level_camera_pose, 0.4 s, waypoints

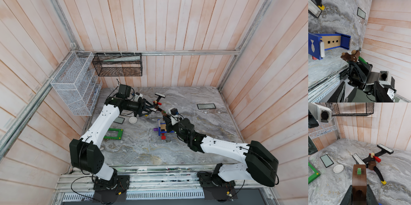R 69 670 429, -53 22 82, 85 7 53, 20. L -22 606 439, 86 48 15, 45 -87 21, 44. Camera 880, 0 78 63, 100 0 0
R517667357447522582585507553020 L495651360586548515545413521044

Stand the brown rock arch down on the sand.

R519672358450548572574480565007
